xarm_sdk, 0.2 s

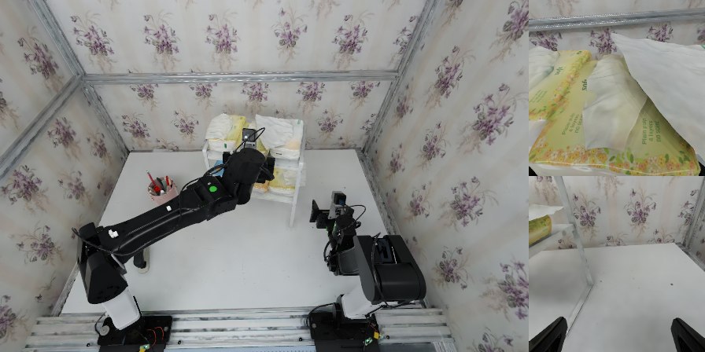R 363 -301 120, 98 1 -18, -1 -100 -7, 93. L 383 -40 347, 94 -15 -29, -17 -99 -2, 92. Camera -133 -61 870, 64 -2 -77, -2 -100 1
right.set_servo_cartesian([363.3, -301.3, 119.7, -158.6, -78.8, -21.4])
right.set_gripper_position(850)
left.set_servo_cartesian([382.6, -40.3, 346.8, -175.2, -73.1, -14.1])
left.set_gripper_position(838)

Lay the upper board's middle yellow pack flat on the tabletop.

left.set_servo_cartesian([383.5, -47.2, 355.6, -178.0, -74.3, -13.5])
left.set_gripper_position(739)
